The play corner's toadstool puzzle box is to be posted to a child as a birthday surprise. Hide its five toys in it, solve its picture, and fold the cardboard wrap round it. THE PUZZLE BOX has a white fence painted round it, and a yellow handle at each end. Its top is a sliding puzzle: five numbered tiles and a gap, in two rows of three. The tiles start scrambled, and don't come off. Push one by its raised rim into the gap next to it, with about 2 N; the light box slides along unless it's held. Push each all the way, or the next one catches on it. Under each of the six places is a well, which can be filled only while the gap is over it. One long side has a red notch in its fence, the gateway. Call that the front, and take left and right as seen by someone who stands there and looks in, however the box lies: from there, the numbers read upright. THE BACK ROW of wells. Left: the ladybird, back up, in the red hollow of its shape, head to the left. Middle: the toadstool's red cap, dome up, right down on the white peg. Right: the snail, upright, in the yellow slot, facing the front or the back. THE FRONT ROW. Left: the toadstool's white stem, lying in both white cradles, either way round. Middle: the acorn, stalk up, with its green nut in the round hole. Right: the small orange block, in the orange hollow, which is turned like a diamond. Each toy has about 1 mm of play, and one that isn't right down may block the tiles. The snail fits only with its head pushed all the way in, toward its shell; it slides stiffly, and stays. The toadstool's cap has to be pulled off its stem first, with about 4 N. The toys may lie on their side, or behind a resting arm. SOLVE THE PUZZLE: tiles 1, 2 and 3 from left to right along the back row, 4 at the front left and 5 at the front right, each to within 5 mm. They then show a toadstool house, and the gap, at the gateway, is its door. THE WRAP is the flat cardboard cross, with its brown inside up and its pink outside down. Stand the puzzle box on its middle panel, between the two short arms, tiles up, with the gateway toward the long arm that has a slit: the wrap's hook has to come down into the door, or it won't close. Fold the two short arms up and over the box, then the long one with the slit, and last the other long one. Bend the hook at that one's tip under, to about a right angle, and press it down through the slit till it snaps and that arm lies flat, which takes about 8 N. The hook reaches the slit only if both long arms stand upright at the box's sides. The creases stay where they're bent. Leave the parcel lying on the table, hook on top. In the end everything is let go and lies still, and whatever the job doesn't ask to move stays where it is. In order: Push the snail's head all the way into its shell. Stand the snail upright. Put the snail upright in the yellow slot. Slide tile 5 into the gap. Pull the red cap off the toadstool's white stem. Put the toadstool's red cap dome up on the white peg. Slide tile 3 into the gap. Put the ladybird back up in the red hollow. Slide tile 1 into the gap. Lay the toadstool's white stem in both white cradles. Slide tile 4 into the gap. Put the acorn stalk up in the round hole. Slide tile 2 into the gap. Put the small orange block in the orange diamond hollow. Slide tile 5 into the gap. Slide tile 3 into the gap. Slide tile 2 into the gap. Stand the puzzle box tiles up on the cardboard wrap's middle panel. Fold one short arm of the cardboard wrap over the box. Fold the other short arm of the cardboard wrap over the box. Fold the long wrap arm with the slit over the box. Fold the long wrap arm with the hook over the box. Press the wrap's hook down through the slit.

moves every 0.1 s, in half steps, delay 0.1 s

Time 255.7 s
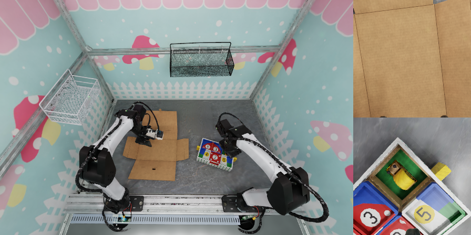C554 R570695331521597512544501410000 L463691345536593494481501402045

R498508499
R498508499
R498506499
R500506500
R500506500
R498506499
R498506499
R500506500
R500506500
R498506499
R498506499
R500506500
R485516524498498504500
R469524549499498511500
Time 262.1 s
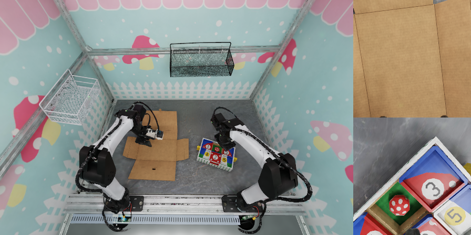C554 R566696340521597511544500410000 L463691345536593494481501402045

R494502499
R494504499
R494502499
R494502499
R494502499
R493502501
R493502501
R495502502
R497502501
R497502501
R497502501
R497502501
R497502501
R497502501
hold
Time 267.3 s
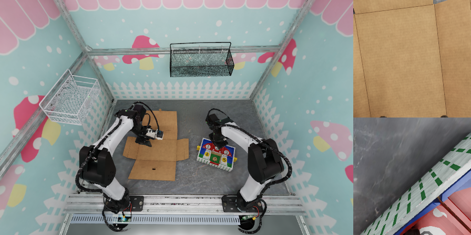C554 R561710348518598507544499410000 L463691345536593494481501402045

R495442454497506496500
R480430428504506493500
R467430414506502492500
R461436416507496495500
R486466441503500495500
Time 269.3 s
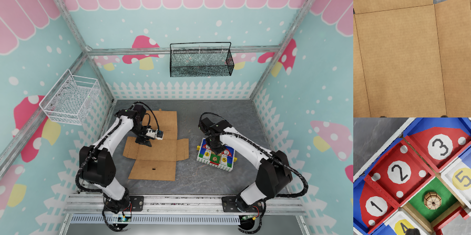C554 R553697336521597511545500411000 L463691345536593494481501402045

R509498491
R509498491
R509498491
R509498491
R509498491
R508498493
R506500497
R504500500
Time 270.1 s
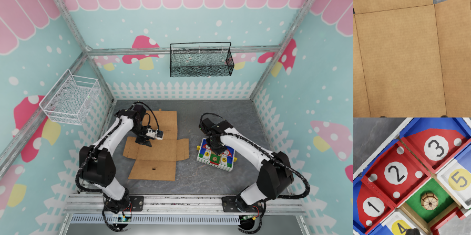C554 R554696335522597511545500411000 L463691345536593494481501402045

hold
hold
R510504494486460506540 L555508511501500498500
R518508487473418513540 L609518522500500496500
R533510481466390518529 L652526525500504496500
R532510478464376524505 L663530530499504493500
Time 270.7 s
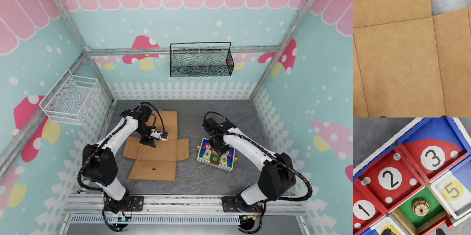C554 R560697334518598507564493423041 L476693344536593491476500403045

R529510479472372528500 L658528530499504493500
R528510481478370533500 L657526529499504493500
R528510481487368536500 L659526526499506493500
R526508485494368540500 L660528519499506493500
R524508488505368541500 L644524518499508493500
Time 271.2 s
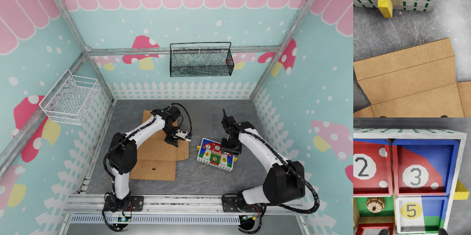C554 R572699329502600497598498482043 L508700348536592487467500405045

R523508494514368542500 L630520520502508492500
R523506494524368540500 L580512516501504494500
R524506497533370540500 L537506506
R524504502543370539500 L509502500
R525504504551372536500 L505500503
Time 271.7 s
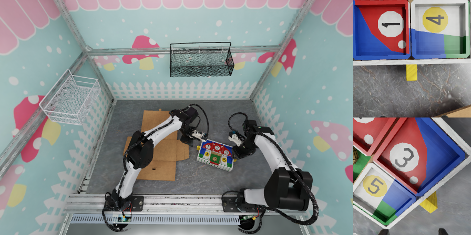C554 R584701325483599499587515548043 L524702349538592487463502407045

R523502503558378531500 L507500504
R523500503565382528500 L507500504
R523500503556410523500 L507500504
R522502505546434520500 L507502504
R506500510532456517500 L507502504
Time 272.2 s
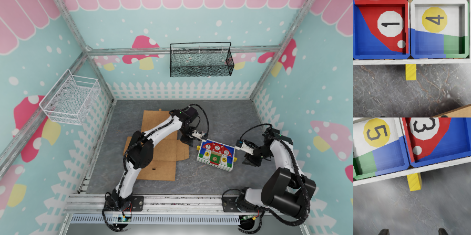C554 R594702322469594511547505588043 L524702349538592487463502407045

R491500513521470516500 L507502504
R481500515515480515500 L505502503
R479500514510488515500 L505504503
R481500515509492514500 L505504503
R481502515506494514500 L505504503
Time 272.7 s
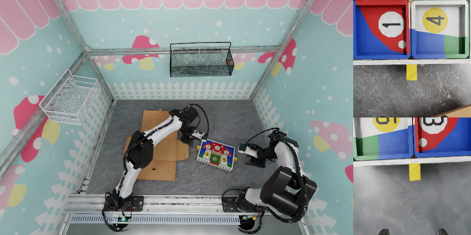C554 R595702322467593514537500593043 L524702349538592487463502407045

R482502513506496514500 L505504503
R482502513506496514500 L505504503
R482500513506498514500 L505504503
R482500513506496514500 L504502502
R482500513506498514500
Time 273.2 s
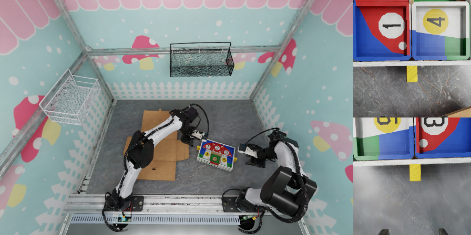C554 R595702322467593514537499593043 L524703349538591486463501407045

R482500513506498514500
R482502513504498514500
R482500513504498514500
R482502513504498514500
R482502513504498514500
R482502513504498514500
R484500512504498514500
R484502512504498514500
R484500512504498514500
R482502513504498514500
R482500513504498514500
R482500513504498514500
R484500512505498512500
R484500512505498512500
R472522528510500512500 L516520500502496496500
R462538541512502511500 L530536498503494495500
R461540543512504511500 L531544496502494496500
R465534540512504511500 L524550488
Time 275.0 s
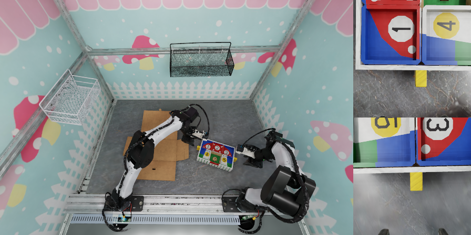C554 R592707323466593514536499593043 L526705351542590489467504406045

R470530536510504510500 L521550482499500502500
R466532530507500513500 L514552478
R471522525507500513500 L509544482497502505500
R475520521504500514500 L505540482497502505500
R474516518504500514500 L504536484497502505500
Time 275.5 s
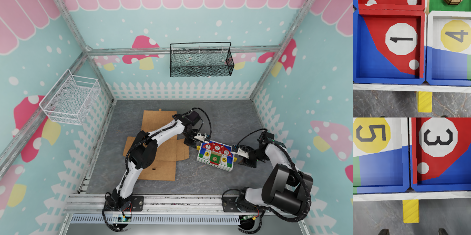C554 R589712326467593516537497593043 L530710350542590489467504406045

R472518514503498515500 L503536481497502505500
R471514512503498515500 L501534480496502507500
R472514510503498515500 L500536479496502507500
R472514510503498515500 L500536479496502507500
R472512510501498514500 L499534481496502507500
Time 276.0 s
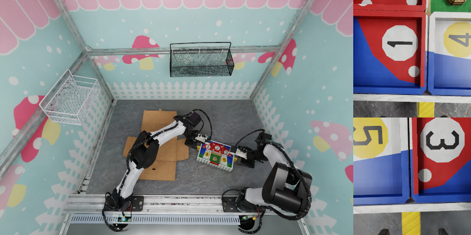C554 R588715326467593515536497593043 L531712349542590489467504406045

R473510508501498514500 L497534480496502507500
R475506509501498514500 L496530482496502507500
R477506508501500514500 L496528482496502507500
R477504508501500514500 L495524484496502507500
R477504508501500514500 L495524484497502505500
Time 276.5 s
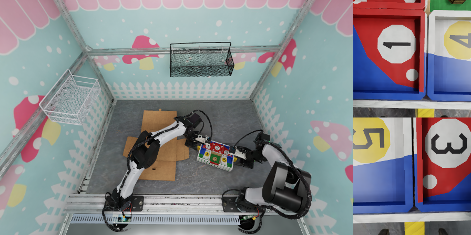C554 R587716326467593515536498593043 L531714349542590488467503406045

R477502508501498514500 L495522484499502506500
R477502508502498513500 L497520485499502506500
R477502508502498513500 L495518484497502505500
R479502509504498514500 L495518484497502505500
R479502509504498514500 L495518484497502505500
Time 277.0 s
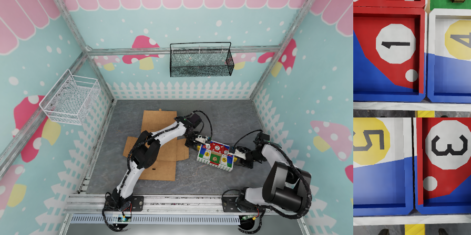C554 R587716326467593515536498593043 L531714349542590488467503406045

R480502508504498514500 L495518484499502506500
R480500508502498513500 L495518484499502506500
R481500510502498513500 L496516486499502506500
R481500510504498514500 L496512491
R481500510504498514500 L495512493
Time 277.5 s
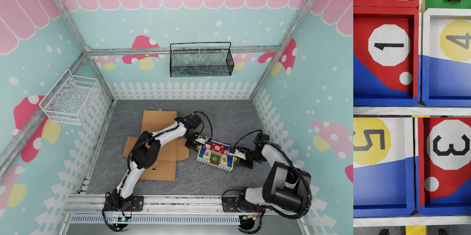C554 R587716326467593515536498593043 L531715348541590487466502406045

R481500510504498514500 L495512493
R481500510502498513500 L495512493
R481500510504498514500 L495512493
R482500508502498513500 L496510495
R484498509503498511500 L496508498
R485498508503498511500 L496506500
R485498508503498511500 L495504502
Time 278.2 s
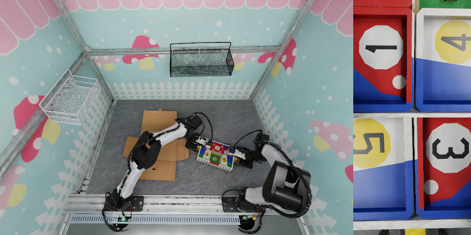C554 R586716326465593515536499593043 L531716347540591487465502406045

R485498508503498511500 L496504500
R485498508503498511500 L497502501
R485498508502498510500 L497502501
R487498507502498508500 L497502501
R493498505
R494498506
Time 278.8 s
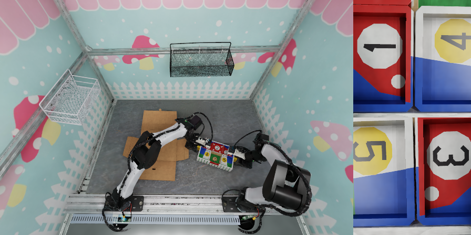C554 R585716326462591515536500593043 L531716347540591487465501406045

R495498504
R495498504
R495498504
R495498504
R495498504
R495498504
R496498503
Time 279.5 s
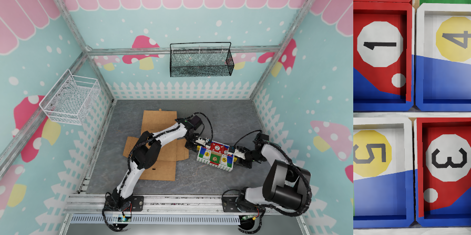C554 R585716326462591515536499593043 L530717347539591487466501406045

R498500504
hold
R499500502500500500492 L500500500498500499492
R499500502500500500492 L500500500498500499492
R499498502500500500484 L500500500498500499484
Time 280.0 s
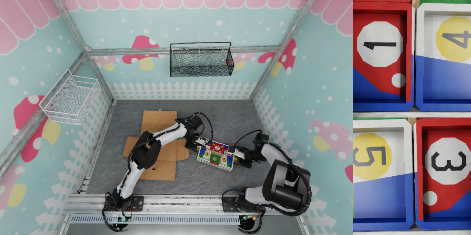C554 R584716327461591515536499593036 L530717347539591487466501406037

R502498501500500500484 L500500500500500500484
R502498501500500500484 L500500500498500499484
R502498501500500500486 L500500500498500499485
R502498501500500500488 L500500500500500500488
R502498501500500500491 L500500500498500499491
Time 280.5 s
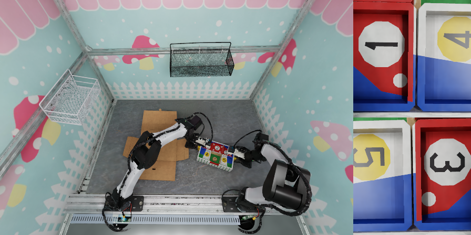C554 R584716327461591516535499594012 L530717347539591487466502406012

R502498501500500500495 L500500500498500499492
R500498500500500500495 L500500500500500500495
R500498500500500500495
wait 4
R498478492495500502490 L494482494496500503490
R492458482491500504490 L488462489493500505490
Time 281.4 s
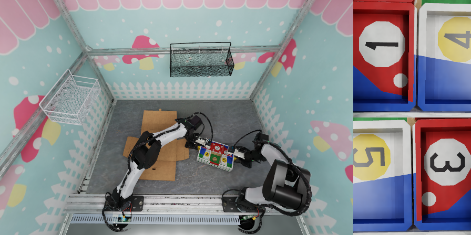C554 R584716327461591515535499594012 L530717347539591487466501406012

R493436483491500504490 L488440489494500506490
R492418489 L488422493
R491408500500504500490 L489410503504500500490
R488406505502508501490 L487404507508502498490
R458424516504508502490 L457416509508500498490
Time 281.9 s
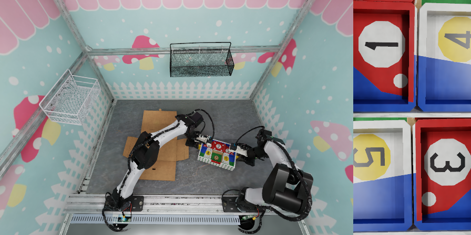C554 R585705326462592512535502594012 L531707346540590484466498406012

R430442526506506506490 L430428512513498498490
R419458529505508507490 L418442509513496498490
R418468531506506506490 L415454507510496498490
R421472537509506505490 L419460511514496496490
R419472541512506504490 L416464514514496496490
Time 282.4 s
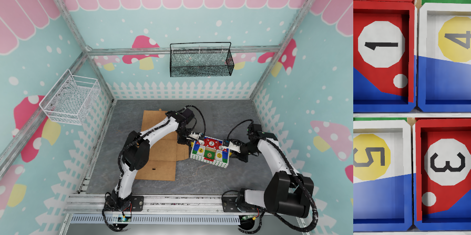C554 R571701328461592509531504595012 L516702346539591484470496405012

R416472543512504502490 L414464513515496497490
R416472546512504502490 L414466513515496497490
R416474546512502502490 L414468513515496497490
R443478542512504502490 L441470514515498497490
R441480543512504502490 L441472514515500497490
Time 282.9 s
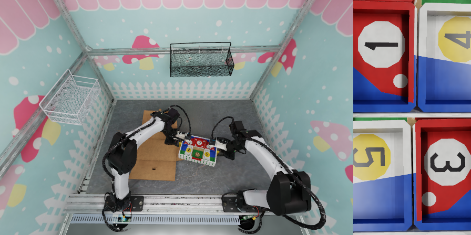C554 R554700331460592507526504596012 L498702345539591485475495403012

R434478542512502502490 L432472513515500497490
R417478544512500504490 L416472509513498498490
R408476549513498505490 L406468511514498499490
R408478546513498505490 L407468509514498499490
R409478542512498504490 L408470507514498499490
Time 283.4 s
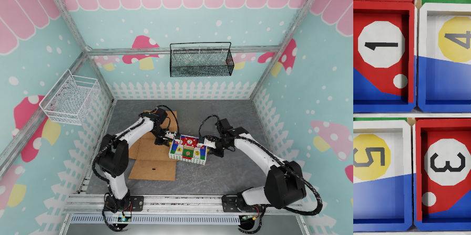C554 R540700334460592505522504598012 L484702346540591487479495402012

R409478540512496504490 L409472506513500500490
R409478540512496504490 L408472507513500500490
R411480539512496504490 L409472506513500500490
R410480536510494503490 L407474505512500499490
R409480535510494503490 L406474502512500499490
